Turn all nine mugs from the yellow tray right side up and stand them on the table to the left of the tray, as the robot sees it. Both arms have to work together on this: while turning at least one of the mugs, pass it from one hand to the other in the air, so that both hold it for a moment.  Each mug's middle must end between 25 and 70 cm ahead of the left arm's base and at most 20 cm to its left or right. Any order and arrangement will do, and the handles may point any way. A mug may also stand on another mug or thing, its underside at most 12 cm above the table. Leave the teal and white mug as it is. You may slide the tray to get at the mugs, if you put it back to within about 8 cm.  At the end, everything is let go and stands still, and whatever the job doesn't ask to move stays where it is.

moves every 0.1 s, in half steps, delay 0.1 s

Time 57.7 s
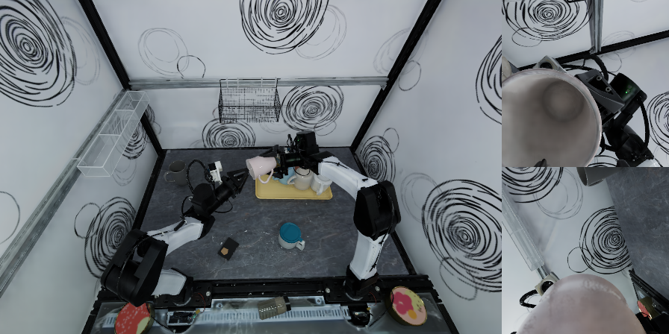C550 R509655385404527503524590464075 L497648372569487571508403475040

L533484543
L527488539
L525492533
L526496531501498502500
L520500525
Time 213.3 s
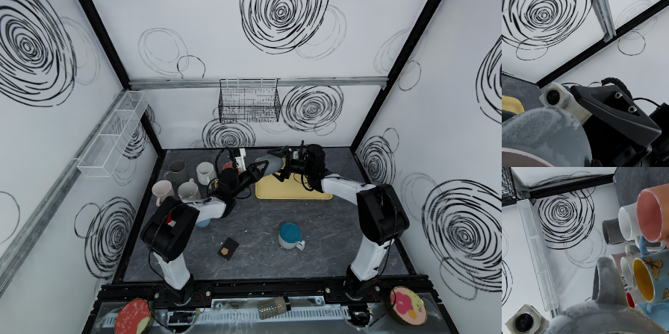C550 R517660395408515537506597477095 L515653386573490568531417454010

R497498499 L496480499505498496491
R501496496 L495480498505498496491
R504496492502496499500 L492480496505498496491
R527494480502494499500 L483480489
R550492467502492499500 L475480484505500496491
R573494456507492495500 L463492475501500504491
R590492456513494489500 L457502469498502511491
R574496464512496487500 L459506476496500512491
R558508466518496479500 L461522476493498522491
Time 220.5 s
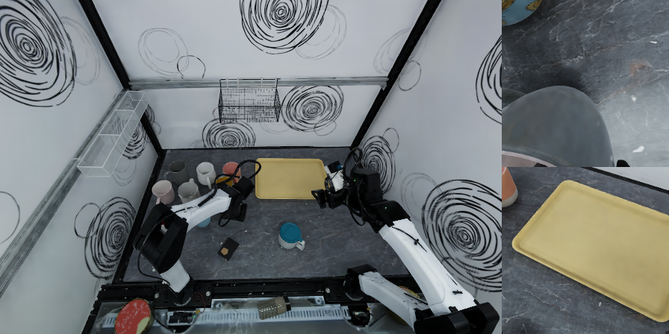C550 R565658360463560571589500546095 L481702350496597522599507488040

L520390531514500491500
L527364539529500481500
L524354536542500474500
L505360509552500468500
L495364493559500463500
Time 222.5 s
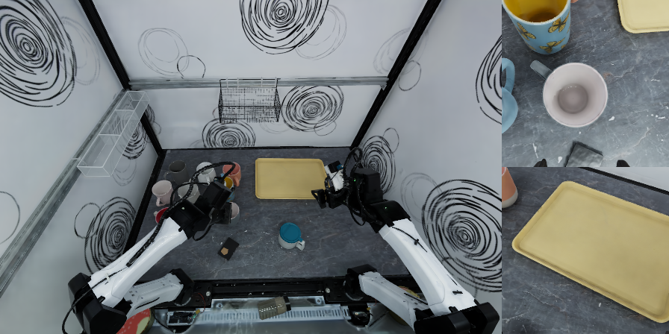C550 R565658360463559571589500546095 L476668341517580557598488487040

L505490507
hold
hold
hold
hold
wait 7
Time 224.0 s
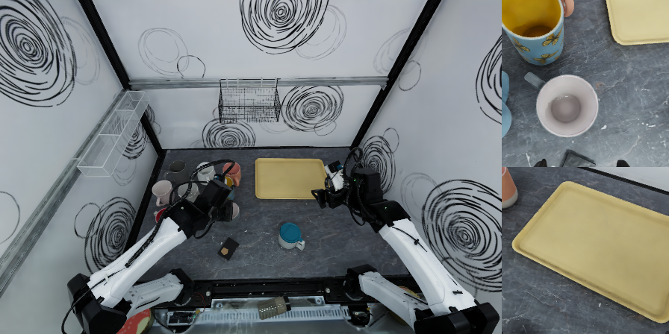C550 R565658360463559572589500546095 L477666342520578559598486486040

done
